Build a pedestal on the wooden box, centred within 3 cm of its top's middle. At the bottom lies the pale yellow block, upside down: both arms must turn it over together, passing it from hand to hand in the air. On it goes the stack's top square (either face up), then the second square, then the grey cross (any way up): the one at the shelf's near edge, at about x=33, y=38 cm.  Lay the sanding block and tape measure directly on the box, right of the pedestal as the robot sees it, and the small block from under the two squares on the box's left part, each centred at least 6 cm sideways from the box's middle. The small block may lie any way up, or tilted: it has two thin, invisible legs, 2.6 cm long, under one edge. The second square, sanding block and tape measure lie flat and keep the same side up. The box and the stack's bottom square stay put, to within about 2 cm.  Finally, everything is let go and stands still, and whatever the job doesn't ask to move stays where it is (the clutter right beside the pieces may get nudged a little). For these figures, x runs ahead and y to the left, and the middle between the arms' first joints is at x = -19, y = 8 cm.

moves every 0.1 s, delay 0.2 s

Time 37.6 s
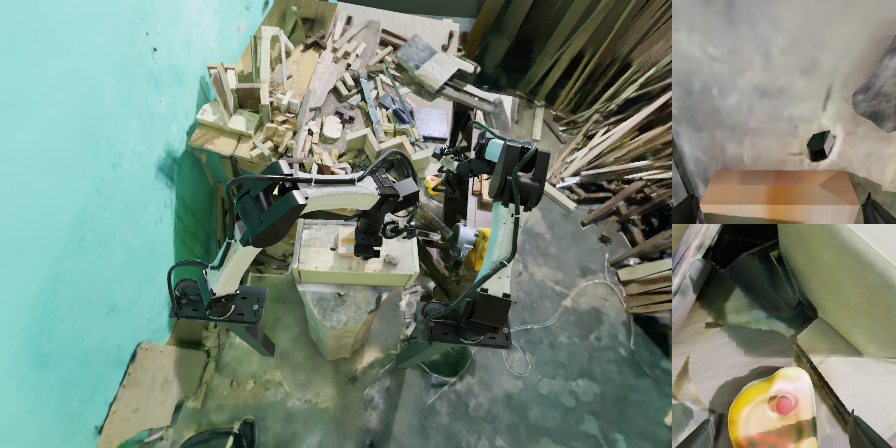C563 R587749415445580523541502591074 L522718345498600499492499400091

R495513491 L498496500
R495513491 L498496500
R495513491 L498496500
R495513491 L498496500
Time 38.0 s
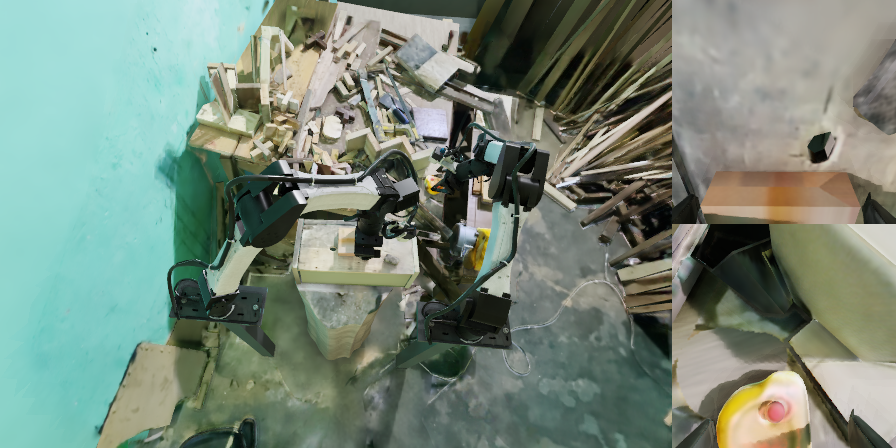C563 R587750416443579525541500591074 L522718345498600499492499400091

R496513491 L498496500
R495513491 L498496500
R496512492 L498496500
R498506494498499500475 L498497500
R500500499499500499475
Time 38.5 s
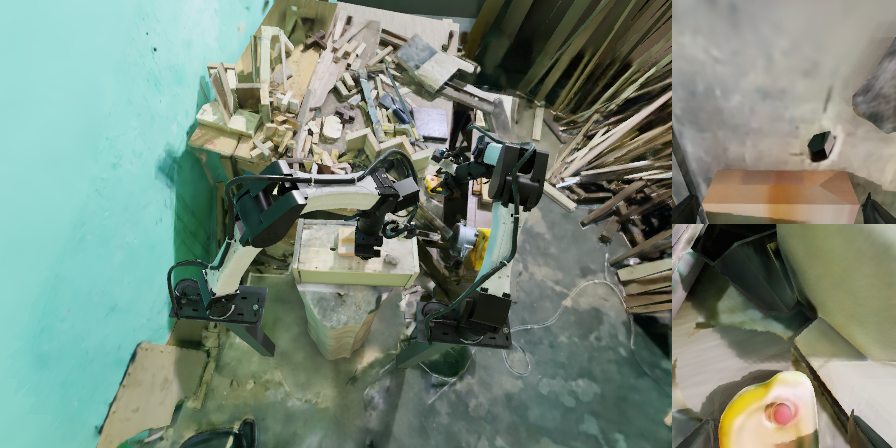C563 R586752414443578524540501591074 L522717345498600499492499400091

R500497501500500499488
R501497501500500499495
R501497501500500499495
R501497501500500499495
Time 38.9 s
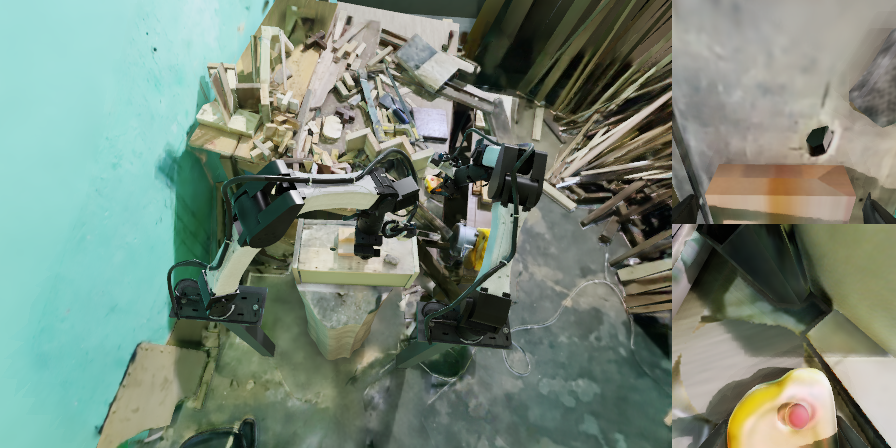C563 R586754413443579523540503592055 L522716345499600499492499400091

R501493502501500499505
R501489503
R501485503
R501483504
R501480505
R501477506
R501474507503500499500
R501472510504500499500
R501472510505500500500
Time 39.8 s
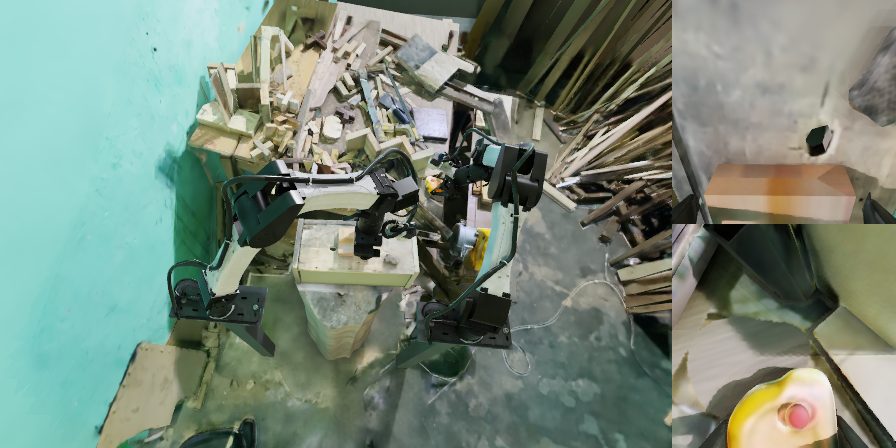C563 R586753412443580521540504592055 L522716345499600499492499400091

R500472511506500500500
R499473512506500501500
R499473511506500501500
R499473512506500501500
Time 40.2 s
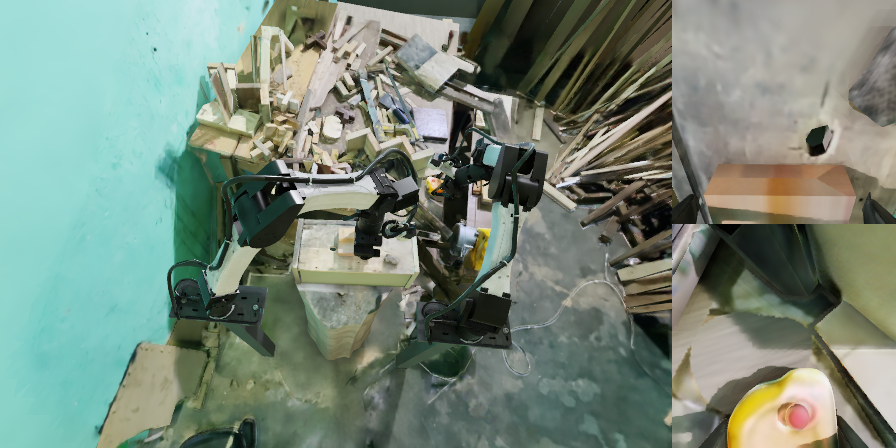C563 R587753412444581520540505591055 L522716345499600499492499400091

R499473512506500501500
R499476511505500501500
R498484507503500502500
R497493503
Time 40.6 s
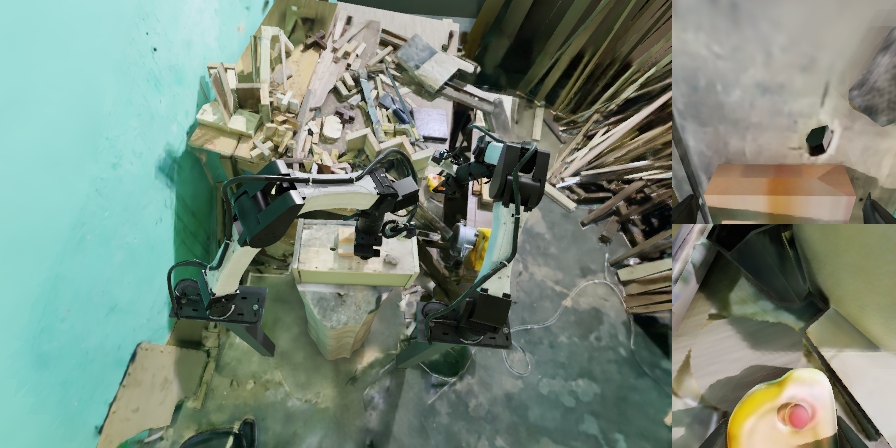C563 R587750413445580523540502592055 L522716345499600499492499400091

R496499501
R497499501
R498500502
hold
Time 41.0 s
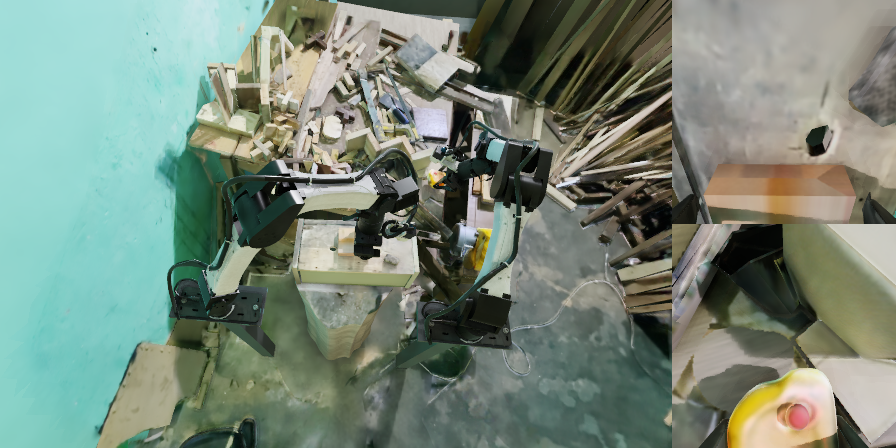C563 R587747414444579524540501592055 L522716345499600499492499400091

hold
R501501502
hold
R501502500
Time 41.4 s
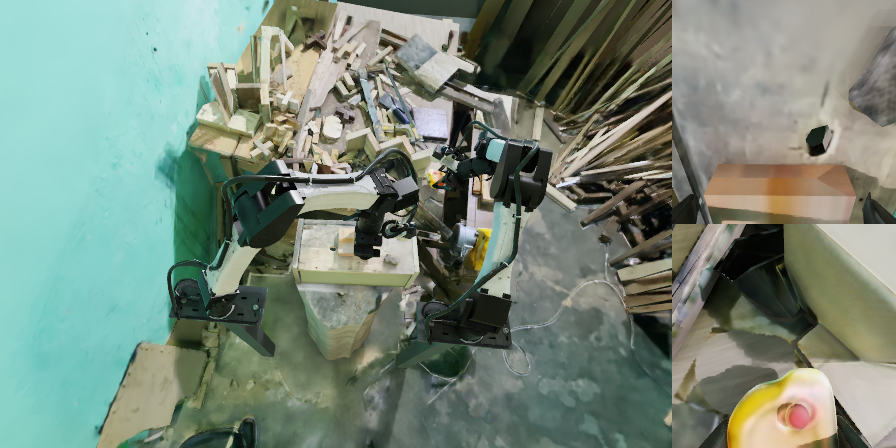C563 R586746414443579524540501592055 L522716345499600499492499400091

R500502500
R500503499
R500503499
R500503499
R500503499
R500503499
R500503499
R500503499
R500503499 L501497500
R500503499 L501493500501500498500
R500503498 L503484501502500496500
R500503498 L504475502503500494500
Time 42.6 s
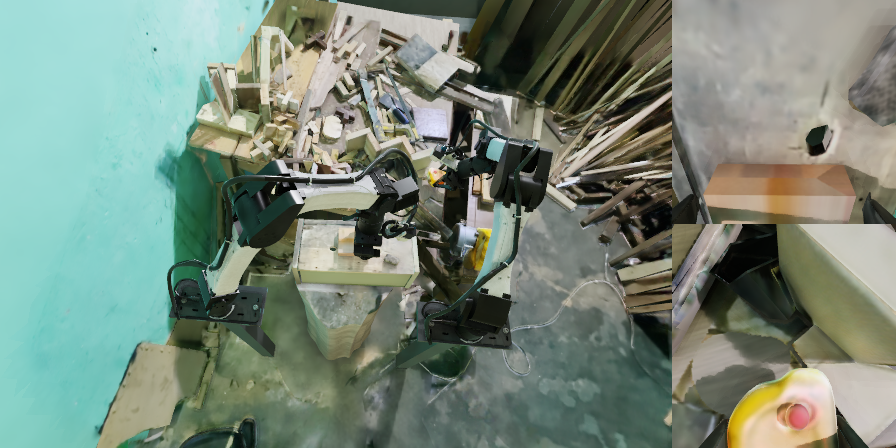C563 R586746415444579525540500592055 L522716345498600499492499400091

R500503498 L499465508502499494500
R500503498 L493459513502499496500
R500503498 L496468513501499496500
R498492496 L494475524503497494500
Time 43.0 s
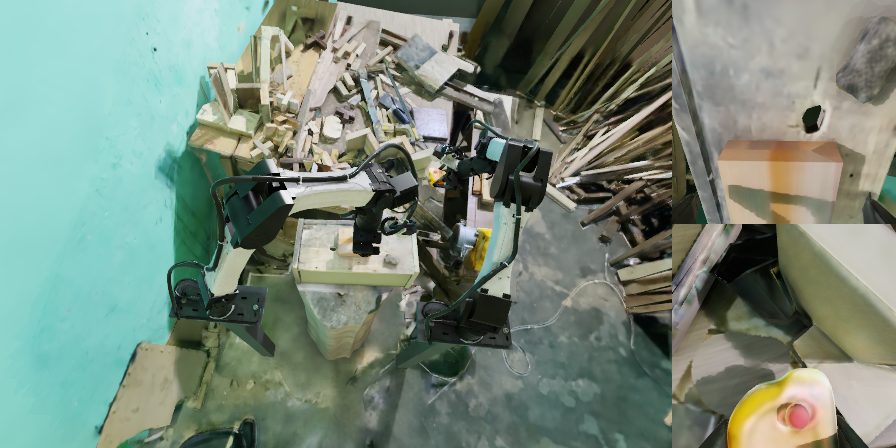C563 R586746415444579525540500592055 L521710344500600500492500400091

R497480494500502500500 L487483530502496494500
R495469492500503500500 L478486535502495495500
R496468494 L481491524501497497500
R496454499503507499500 L482495522501497496500
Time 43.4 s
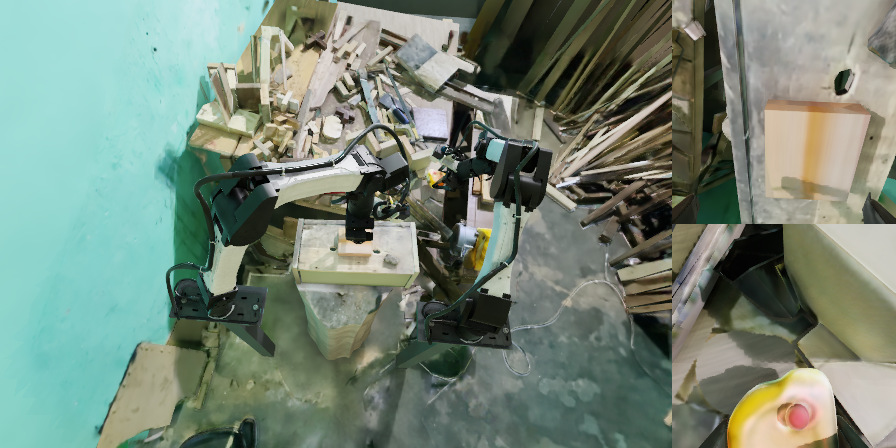C563 R586746413443579523541503591055 L516704352503600502497502400091

R495447496503511499500 L481498524501496495500
R494443493502514499500 L476498529501494493500
R497453497503511499500 L483497523501495494500
R497457495502513499500 L484497521500496494460
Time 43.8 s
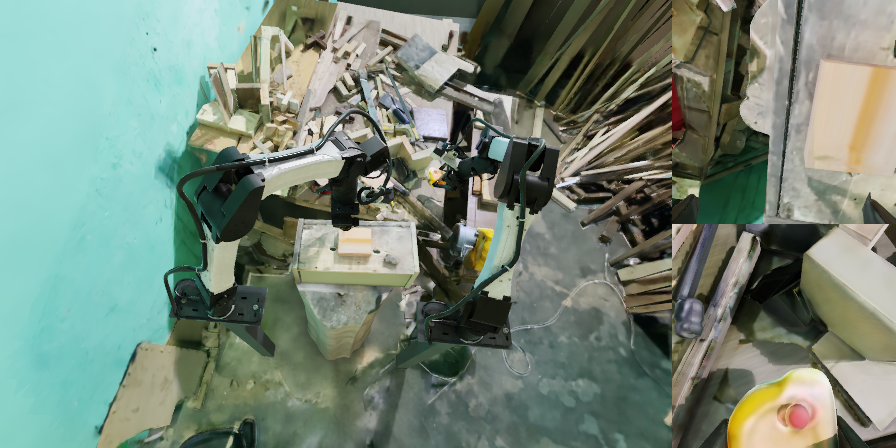C563 R584737410444579526547505588055 L507703360505600504503504400091

R497460491501515499500 L483498523500495493460
R494456486499518499500 L478499528500494493480
R496461492501514498500 L484497522501495494500
R495462490501515498500 L485497521501496494500
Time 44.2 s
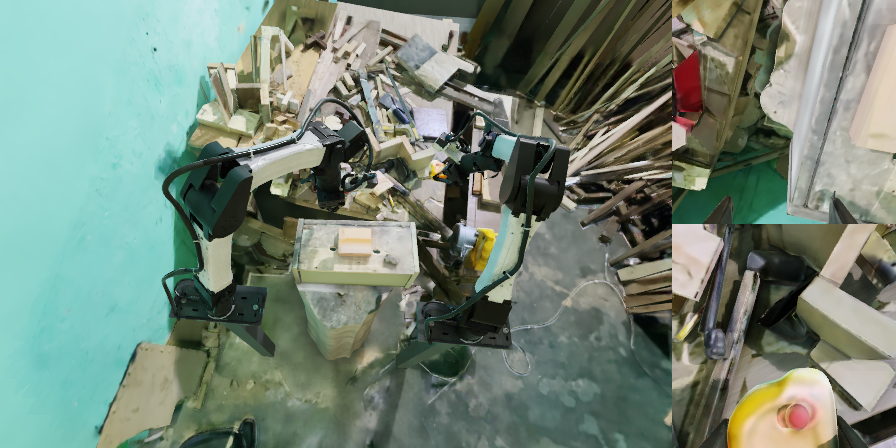C563 R582726408447578533557505582055 L499703369509599506511505401051

R493465484501516498500 L483497524501495493500
R490465476499519498500 L478498529501493492500
R494469484501515498500 L484497522500495494500
R493473483501516498500 L485497520500496494500
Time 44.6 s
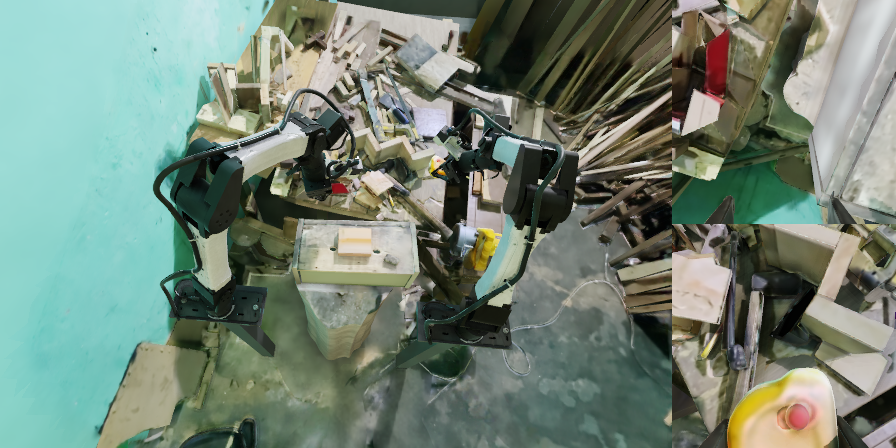C563 R578717404452578539568505573055 L491703377512599508519506402050

R492480477501518498500 L484497524501496493500
R487481468499519498500 L479497531501494492500
R492482478500516498500 L485498524501495493500
R493485479501517498500 L487498525501496493500
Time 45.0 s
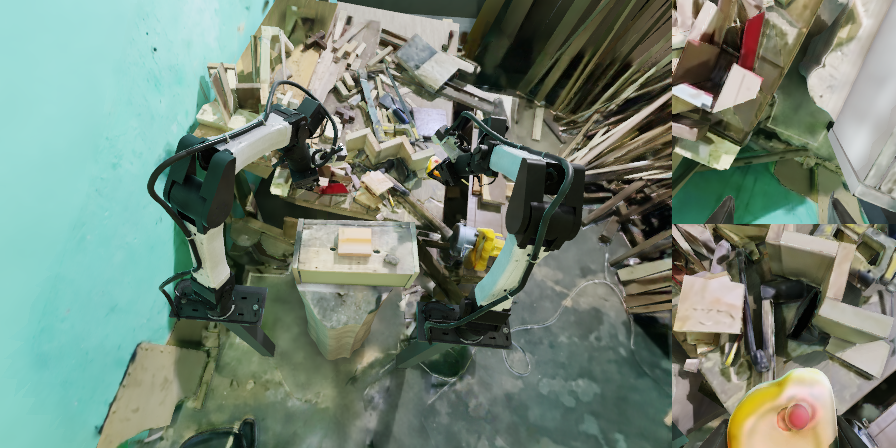C563 R573710397458579545577505564055 L483703385515598510527505404050

R492491475501519498500 L487499529502495493500
R487494466500521498500 L482499536502494492500
R494492477501517498500 L488500530502495493500
R497493478502519498500 L488501531501496493500
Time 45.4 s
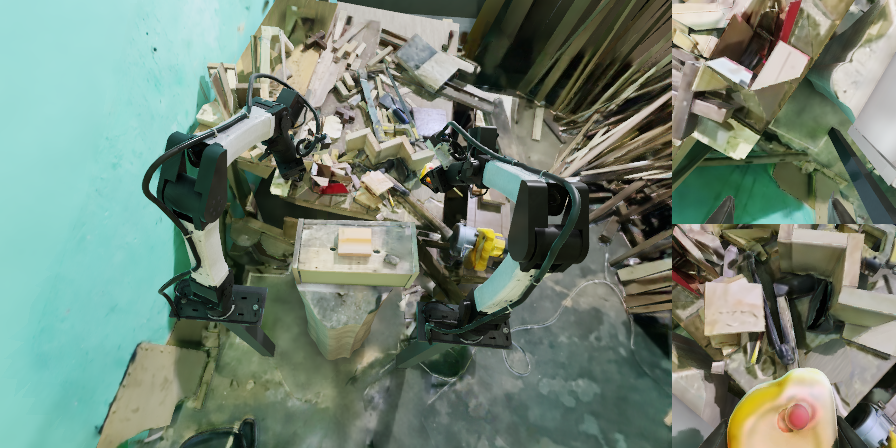C563 R567707389463579549585506553055 L475703392519597512535505406050

R495496476502520497500 L487501533501495493500
R490498468501522497500 L482501539502494492500
R497496479502519498500 L487501530501495493500
R501495480503521498500 L487500531502496493500
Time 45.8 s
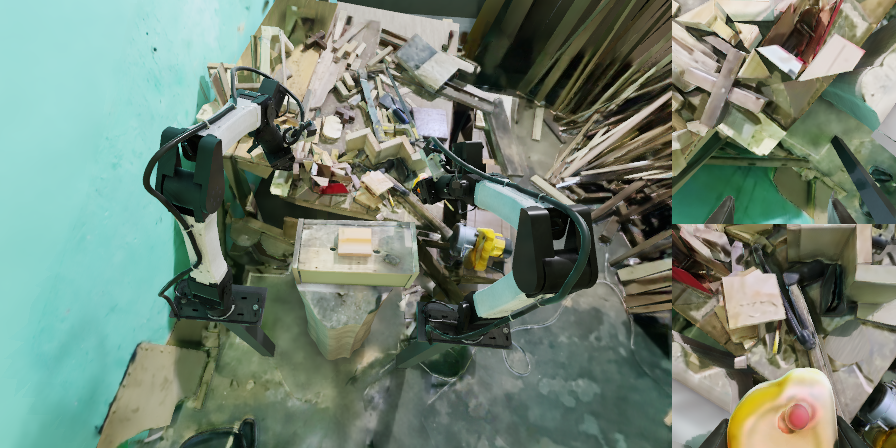C563 R560706380470580552591507542055 L467703400522596515542505410050

R499496477503522497500 L486499534502495493500
R494497470503523497500 L481500539502494492500
R500497480504520497500 L485502530501495493500
R504499479503522497500 L486503529501495493500
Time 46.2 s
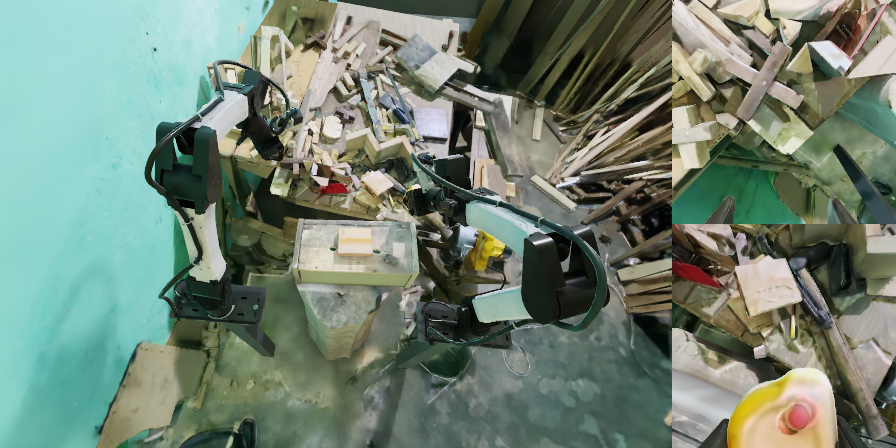C563 R554706371477580555595507530055 L460703409524595519549505413050

R502501475503524497500 L485502532501495493500
R497500469503525497500 L480502537501494492500
R504498481505522497500 L484503527500495493500
R507500485507520498500 L484508527500496494500
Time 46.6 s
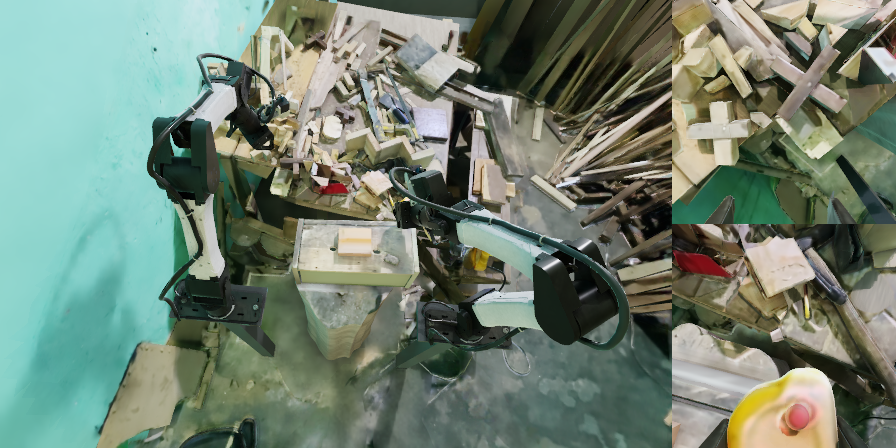C563 R547707361484582555598507518055 L453703418527594523556504417050

R506503482507518497500 L484511529500497494500
R501506476506516497500 L481515535501497494500
R506503486506514497500 L485514525500498495500
R512507496507513497500 L491523517500499496500
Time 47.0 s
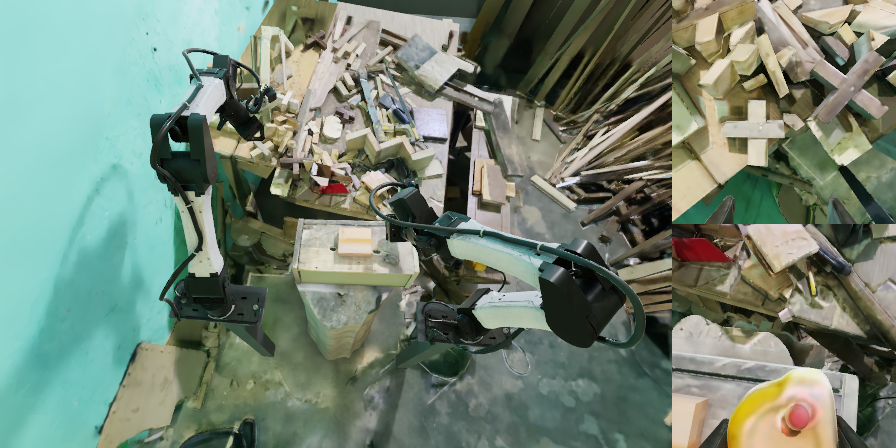C563 R542709353490582556599506508055 L445704427529592526561503421050

R516513500507511496500 L498528512500500496500
R515518499506508495500 L500533512500501496500
R515514501506506495500 L502537505497501496500
R515509503506505495500 L501537501496501496500
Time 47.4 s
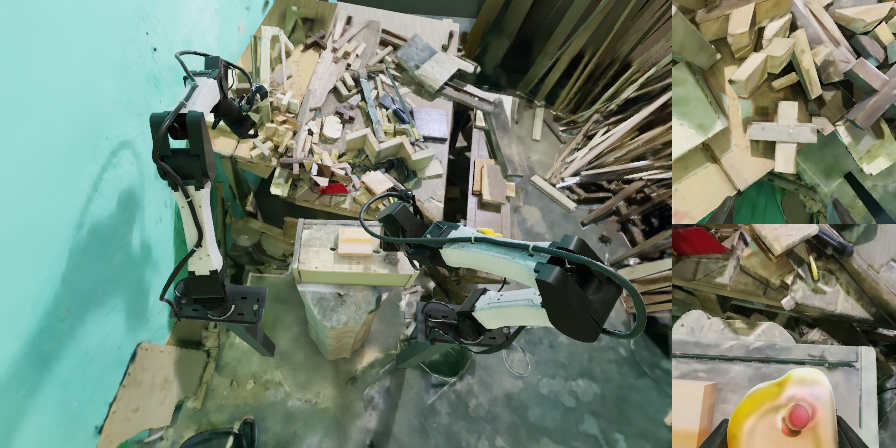C563 R540712349493582557600508501055 L440709432529592528563504423050

R514505504506505495500 L501532499497501497500
R514505503506505495500 L502528499497501497500
R514504503506505495500 L502525499497500497500
R515502503505505495500 L502522500497500497500
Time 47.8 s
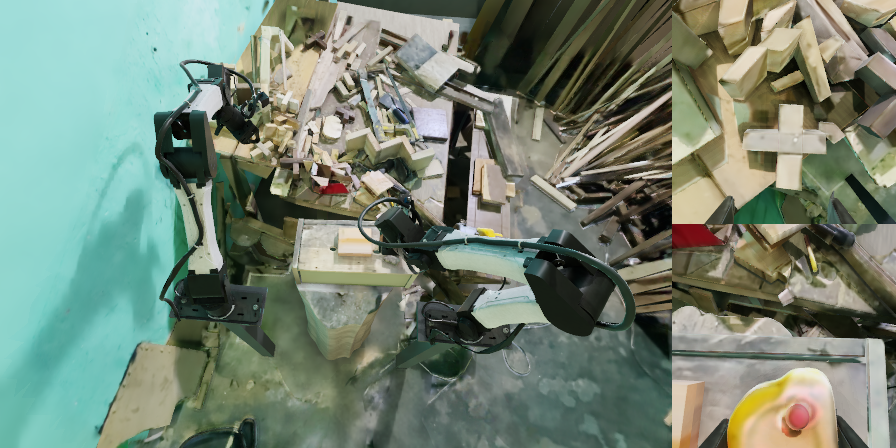C563 R540716349494582557600507500055 L440716433530592527563503422050

R515501504506504495500 L503522499497500497500
R514502504506504496500 L502522499497500497500
R514503504506504495500 L502523499497500497500
R515504504505504495500 L502525498497500497500
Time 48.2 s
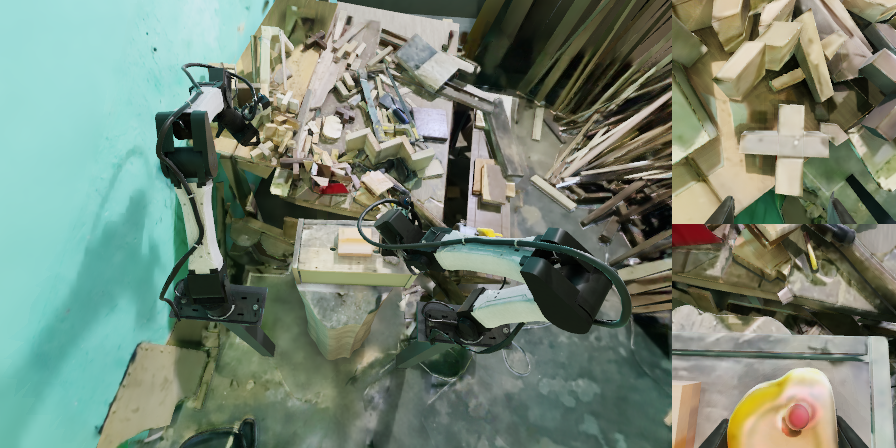C563 R540717348494582557600508500055 L440718433530592527563503422050

R515504503505504495500 L503522498497500497500
R515504502504504494500 L502519498497500497500
R516504501504504494500 L502516499497500497500
R516504501504504494500 L502516499498500497500
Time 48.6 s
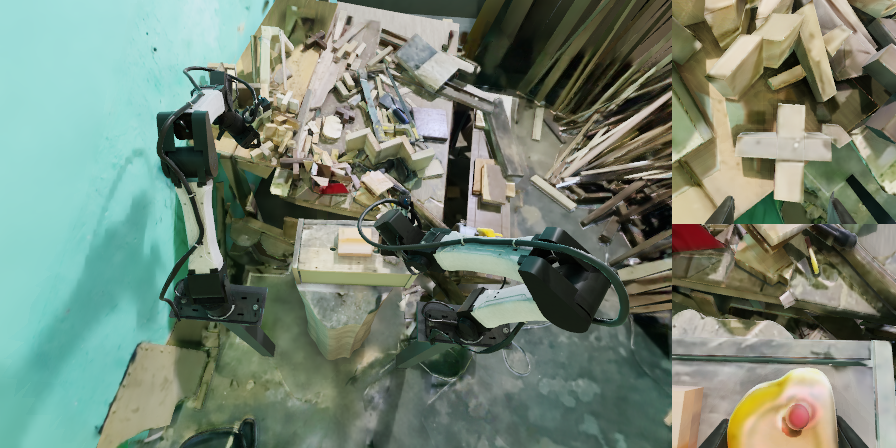C563 R540717349493581559600508499055 L440721433530592527563502422050

R516504501504504494500 L502515499498500497500
R516504501504504494500 L502515499497500497500
R516504500503504494500 L502513498497500497500
R515504500503503494500 L501507500
R514504500502503495500
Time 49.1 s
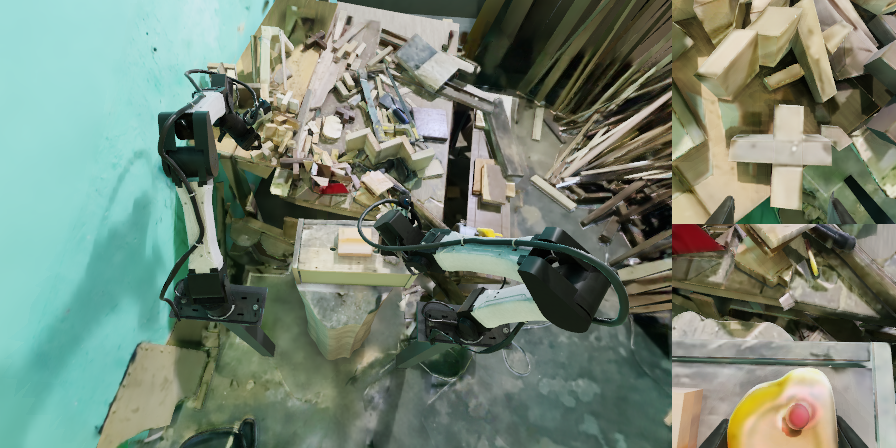C563 R540717349494580560600508499055 L441724433531592525563500422050

R513504499501503495500 L501496503
R512504499501502496500 L501496503
R510503499500502496500 L500497503
R509503498500501497500 L500497503
